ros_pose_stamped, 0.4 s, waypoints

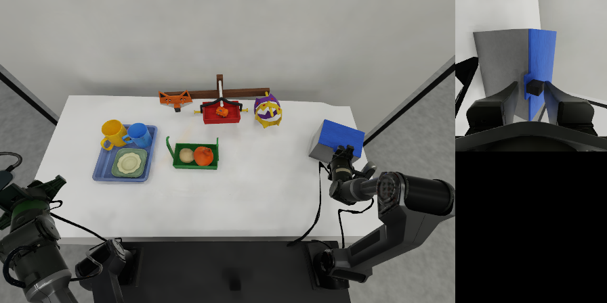R 368 -410 140, 82 -32 -48, 44 -17 88, 35. L 154 472 331, 56 64 -53, -75 66 1, 21. Camera -4 5 859, 46 -1 -89, 2 -100 2
right_pose: {position: {x: 0.3683, y: -0.4103, z: 0.1403}, orientation: {x: 0.709, y: 0.485, z: 0.288, w: 0.423}}
right_gripper: {position: 0.0347}
left_pose: {position: {x: 0.1538, y: 0.4721, z: 0.3313}, orientation: {x: -0.356, y: 0.798, z: 0.204, w: 0.442}}
left_gripper: {position: 0.0208}

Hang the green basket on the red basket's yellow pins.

right_pose: {position: {x: 0.4061, y: -0.3013, z: 0.1761}, orientation: {x: 0.531, y: 0.640, z: 0.242, w: 0.500}}
right_gripper: {position: 0.0359}
left_pose: {position: {x: 0.1536, y: 0.4721, z: 0.3312}, orientation: {x: -0.356, y: 0.798, z: 0.204, w: 0.441}}
left_gripper: {position: 0.0206}
